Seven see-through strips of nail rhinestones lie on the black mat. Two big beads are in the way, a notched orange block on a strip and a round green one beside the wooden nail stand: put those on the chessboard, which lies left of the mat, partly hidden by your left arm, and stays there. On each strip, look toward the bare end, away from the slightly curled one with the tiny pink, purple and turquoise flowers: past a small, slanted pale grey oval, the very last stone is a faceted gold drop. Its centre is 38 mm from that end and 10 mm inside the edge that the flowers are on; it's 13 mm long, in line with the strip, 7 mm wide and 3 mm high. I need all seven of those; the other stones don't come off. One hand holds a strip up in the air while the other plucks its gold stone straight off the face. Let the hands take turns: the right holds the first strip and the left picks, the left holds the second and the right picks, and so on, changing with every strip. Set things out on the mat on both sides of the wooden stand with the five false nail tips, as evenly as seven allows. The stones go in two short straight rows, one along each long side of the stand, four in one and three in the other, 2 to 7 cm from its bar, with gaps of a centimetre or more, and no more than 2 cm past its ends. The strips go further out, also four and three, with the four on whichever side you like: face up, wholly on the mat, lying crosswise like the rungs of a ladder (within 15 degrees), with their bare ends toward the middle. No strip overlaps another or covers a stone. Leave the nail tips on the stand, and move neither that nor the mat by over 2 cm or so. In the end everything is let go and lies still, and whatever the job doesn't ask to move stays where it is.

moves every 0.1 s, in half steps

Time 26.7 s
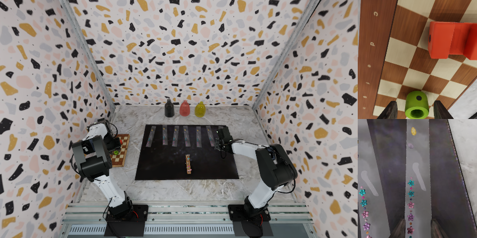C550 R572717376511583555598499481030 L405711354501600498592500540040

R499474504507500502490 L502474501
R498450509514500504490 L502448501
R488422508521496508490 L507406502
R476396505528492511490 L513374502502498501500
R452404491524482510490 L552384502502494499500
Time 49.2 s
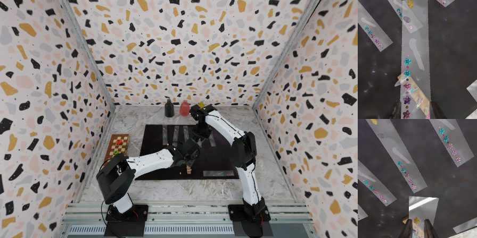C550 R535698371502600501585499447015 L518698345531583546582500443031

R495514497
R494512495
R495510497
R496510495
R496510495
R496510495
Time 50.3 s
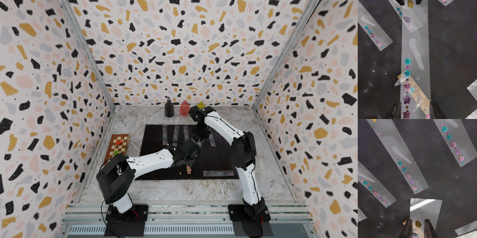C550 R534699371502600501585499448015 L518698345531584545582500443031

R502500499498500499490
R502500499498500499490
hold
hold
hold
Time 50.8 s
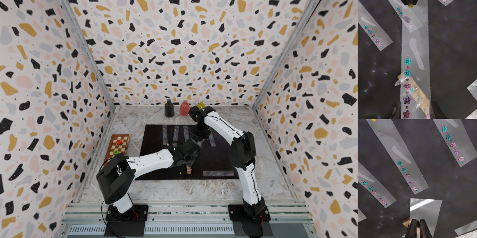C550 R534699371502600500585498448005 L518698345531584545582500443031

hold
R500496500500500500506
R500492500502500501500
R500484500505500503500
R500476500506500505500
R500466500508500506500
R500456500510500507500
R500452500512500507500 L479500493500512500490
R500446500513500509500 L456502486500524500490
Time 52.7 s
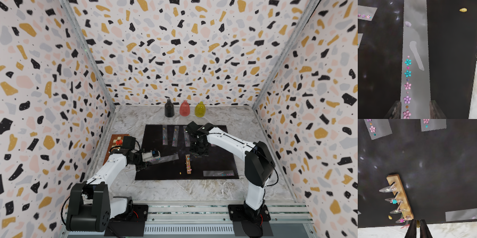C550 R529703344495600500599505484005 L462705337551582524522515404031

R521532442517460495500 L460574418482548501490
R483530442519454509500 L496562426473534491490
R481544462510464507500 L513542436473520487490
R489558482500478500500 L516526446475512486490
R492548502498488499500 L512518449478506490490
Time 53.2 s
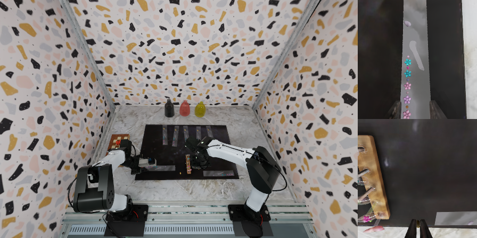C550 R531713333500600500600500504005 L458714332554584510505509401031

R497542503497492497500 L508518450477504492490
R501522502 L507516450479502493490
R499506502 L505514451479502493490
L505512453480502495490
L505512453480502495490
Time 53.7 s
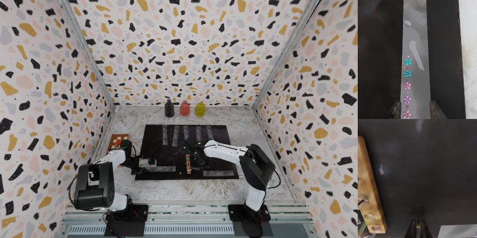C550 R530717333502600498600498506005 L459715331555583509504507400031

L505512453480500495490
L503512453480500495490
L504510455482500497490
L504508463485500498490
L501504475489502499490
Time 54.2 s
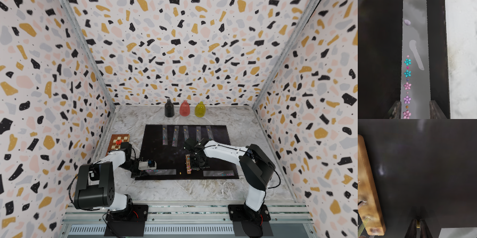C550 R530717333501600499600499507005 L459716326557582503504500400031

L499500490
R500496500
R500496500 L499498504
R500496500 L498498507
R498494501 L498498507
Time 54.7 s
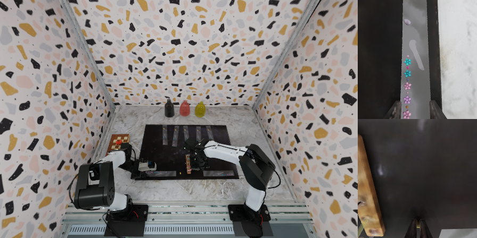C550 R531718333501600499600499508005 L459716325557582500503498400031

R498494501 L498498507
R498494501 L498498507
L498498507
L500498506
L500498506
L498498507
L500498506
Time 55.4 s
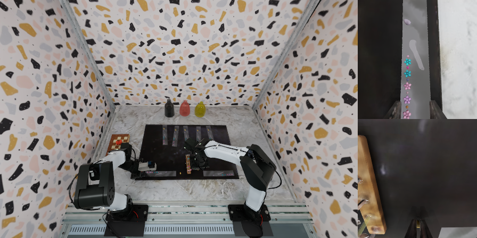C550 R530717333500600500600500508005 L459716325557582500503498400031

L500500506
L499500504
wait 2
R500500500500502500514 L501500504502498499514
R500500500500502500510 L501500504502498499514
R500500500500500500505 L501500504502498499510
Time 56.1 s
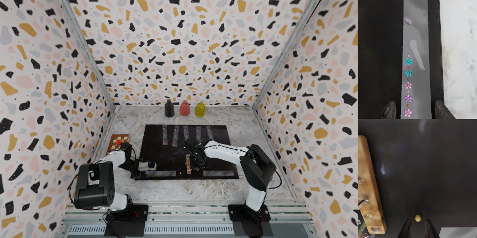C550 R530717333500600500600500508016 L459716325556583501503499400043

hold
hold
hold
L503498497
R495472506507500509500 L501484502509500502500
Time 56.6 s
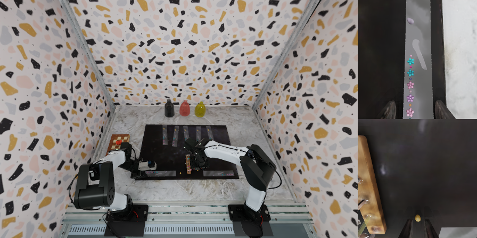C550 R530717333500600500600500508015 L459716326556583502504499400043

R490442509513502517500 L500470508518500503500
R498412528528500523500 L500442521535500507500
R508400543536500525500 L499424527546498510500
R543436577544500514510 L510426543533474520500
R568474607549500505510 L524438554517452529500
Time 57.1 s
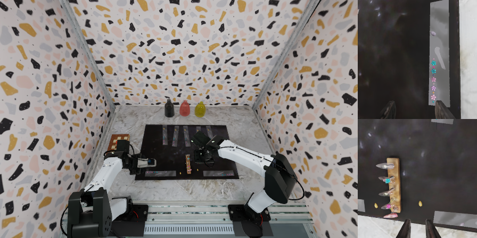C550 R533700340486597519599513507022 L460703331550583525507524403043

R588504633555498495514 L531460564492428529491
R591510649560496493508 L523466581482408530491
R585498659567494495512 L516470591475392528490
R579484665572492498508 L515472587472388525494
R564486650566490498510 L513476575469388521492
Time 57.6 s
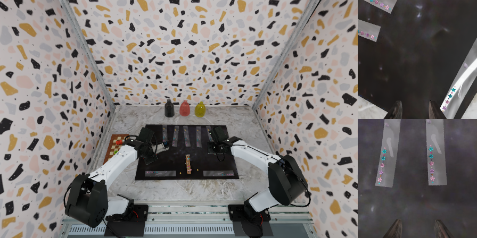C550 R554705363492588547600506505041 L469697345522594528547515413029

R552492637559490496506 L511476561468392518495
R526510597538490495500 L512478551467398514494
R508534562519490493500 L512482542465402510500
R495532535509492495500 L514484533466408506494
R494520523505494496500 L517484529465412502495
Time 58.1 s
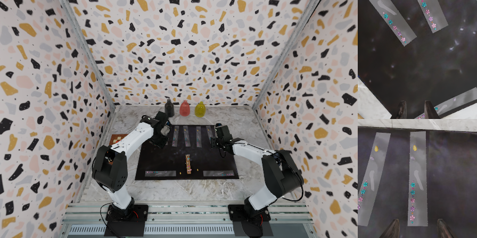C550 R560708376492580560600503509045 L475692359506599516588503452020

R497508518506496500500 L518486520466420499494
R496506516506498500500 L520486517468426497500
R496506516506498500500 L514492506472440498500
R498508513 L510496499476454496500
R499508511 L501502489484470501500
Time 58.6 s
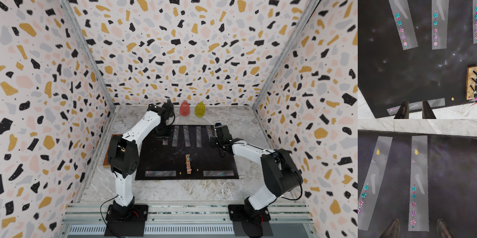C550 R559708377492578561599502510045 L480689365506600504599495489015

R500508506 L497502488488482501500
R501504504 L493504491492490502500
L495504497495496504500
L496504501
L497504503
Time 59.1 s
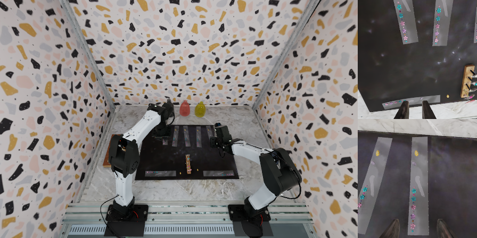C550 R559708378492578562599502511045 L480688364506600500600494495015

L496504501
L496504499
hold
hold
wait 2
R499520496495502497500
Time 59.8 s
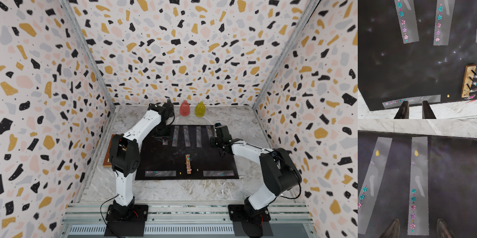C550 R559708378492578562599502511045 L480689363505600499600495495015

R498538494491504496500
R498548494488504495500
R498544494489504497500
R498526499493504498500
R496514501
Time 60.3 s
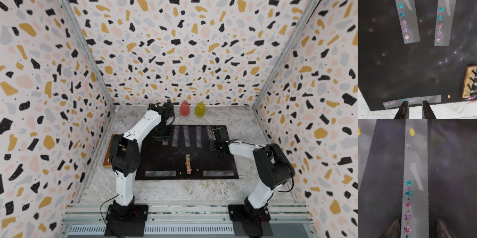C550 R560717376495583556600500510045 L479689364505600499600495495015

R495502504
R495496504
R495494504
R495496504
R495496504
R495496504
R495496504
R494496502
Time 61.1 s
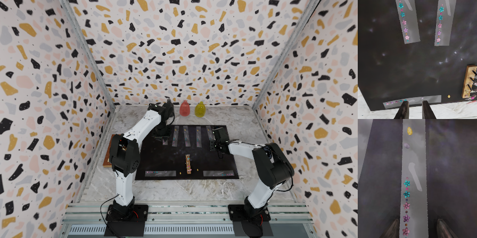C550 R561718377496583556600499508045 L479689364505600499600495495015

R494498502
R494498502
R497498503
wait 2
R499496502
R499496502
R499496502
R499496502
R499496502
hold
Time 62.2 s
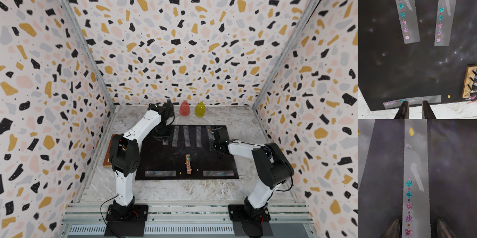C550 R560718377496583556600500508045 L479689364505600499600495495015

hold
hold
hold
R500500500500500500474
R500500500500500500474
R500500500500500500486
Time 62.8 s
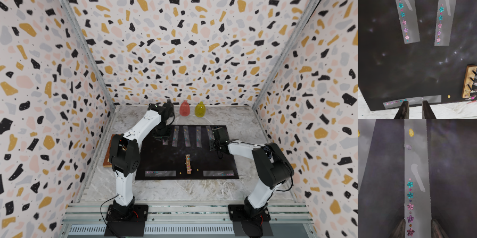C550 R560718377496583556600500508031 L479689364505600499600495495015

R500500500500500500490
R500500500500500500490
R500500500500500500490
R497470503507500504490 L514502504500486500500
R496442507514500506490 L527504509502474499500
R469406492522490510490 L543506513502460499500
R443380477524480512490 L551506512502452499500
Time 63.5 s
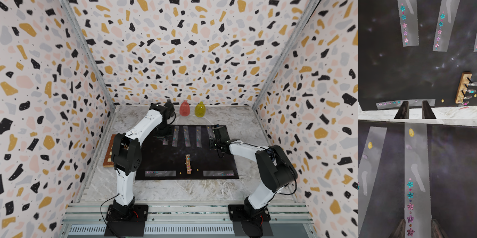C550 R557710377492579561599502510031 L482690365505600500600495507015

R408404439512466507490 L558506513502448499500
R388448407498458501490 L556506513500444500500
R381488389485452492490 L551504512500442500500
R381498382482450488490 L550506508499440502500
R392492392484454488490 L547506503497440503500
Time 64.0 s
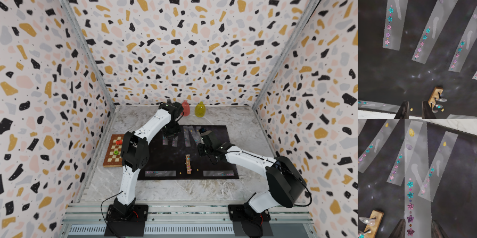C550 R535701362476578558593502536031 L492691370506600503594494534015

R398486400487456489490 L548506501497440503500
R425488422489466491490 L539506497497446503500
R449498440491474490490 L532506495495452506500
R481510464491484490490 L516504491495468506500
R500516479491492492490 L507502488495480506500
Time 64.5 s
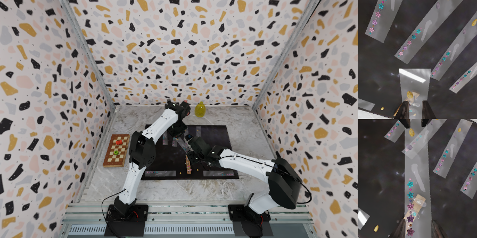C550 R518697348467581549583500555031 L500692373505600505580493560015

R507514488494496493490 L499502482495488506500
R504508493495496497490 L498500484497494505500
R502508493495496497490 L500500485497496505500
R502506493 L500500485
R503506495 L500500485
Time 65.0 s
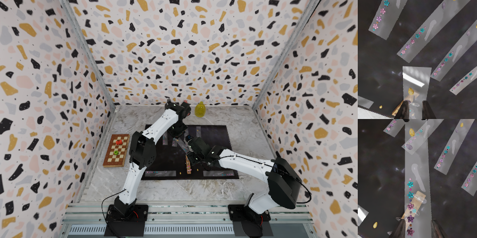C550 R518698347468582547583500556031 L500692372504600504577495563015

R501504498 L499500490
L498500494
L497500497
hold
hold
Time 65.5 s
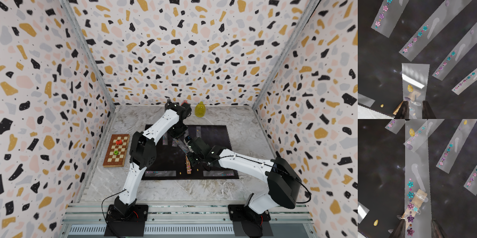C550 R518698346468583546582500558031 L500693371502600503577496564015

hold
hold
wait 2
L500502500
L499506498
L499510498
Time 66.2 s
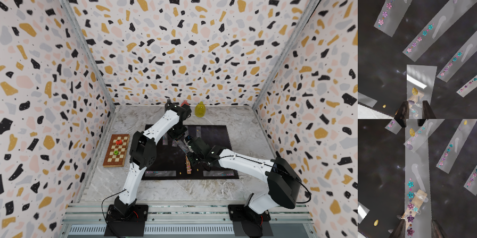C550 R518698346468583546582500558031 L499695369501600500577499564015

L501506502507498496500
L504500505510498493500
L507496509512496492500
L510496514510498493500
L510502514509498493500
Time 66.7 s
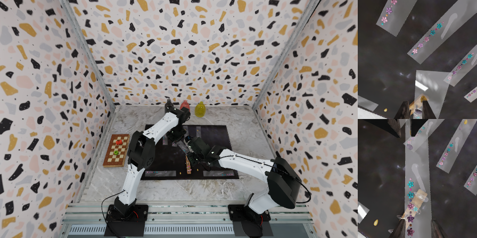C550 R518699346468583545582500558030 L498698367500600500577500564015

L510504512505498496500
L507508510
R499494502 L507504510
R499494502 L507502510
R499494502 L505502511
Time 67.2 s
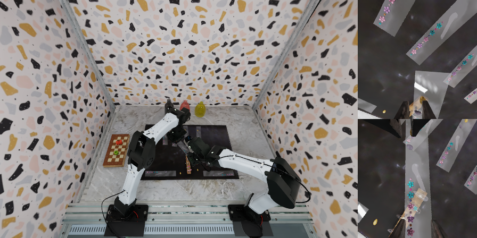C550 R518699346469584545582500558030 L498699367501600500576499565015

R499494502 L505500511
R499494502 L505500511
R499494502 L505500511
R499494502 L505500511
R497494503 L505500509
R496494501 L504500507
R496496501 L501500504
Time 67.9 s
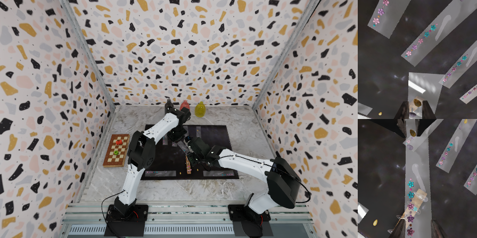C550 R518699346468583545582500558030 L499699369502600503576497565015

R498496501
hold
hold
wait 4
L499500496498500501491
L499500498498500501491
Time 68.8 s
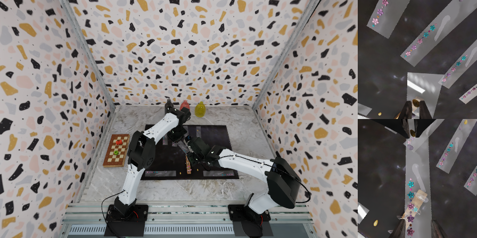C550 R518699346468583545582500558030 L500699369502600503576496565008

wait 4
L499496498500500500505
L499492498
L499486498501500498500
L499478498503500497500
L499468498505500496500
L499458498509502493500
R527502499502486499490 L500454500509500493500
R553506495500470500490 L500454500509500493500
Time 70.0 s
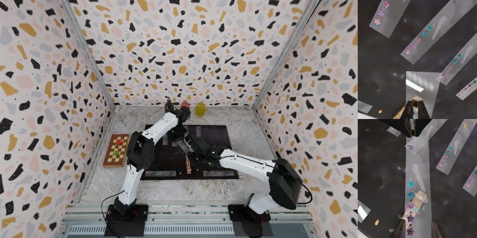C550 R518697346467582546581500558030 L499697369503600505576495565006

R601516490499444498490 L505468476505514496500
R638528479496424495490 L506482455502526499500
R663540472497412488490 L497502430502538506500
R673548465498406484490 L480518416499544513500
R681562463500412479490 L460538412498546523500
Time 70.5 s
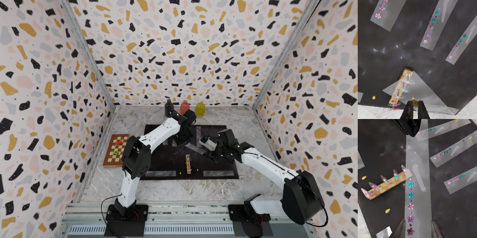C550 R541694348443577529542498591030 L513692358521597508586477545006

R688572460501418475490 L441552409497546532500
R686584461504432472490 L414570412498540542500
R676586462504440472490 L397582415499536548500
R596578441495436491490 L466562433507544519500
R544576437484440502490 L513550444515550500500
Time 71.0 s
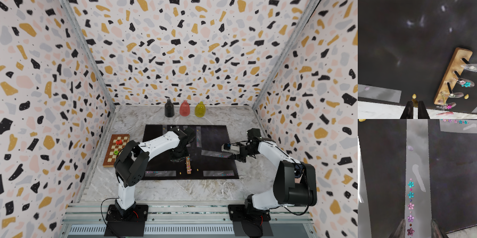C550 R576707349450585519512485598030 L502706339502600499597498522006

R510568439476458511490 L526556466510540497500
R492556442471472515490 L519568486502526501500
R485536448473484516490 L514558506501514502500
R482526451473492516490 L506554507499508504500
R482520453475494513490 L504536507501506502500
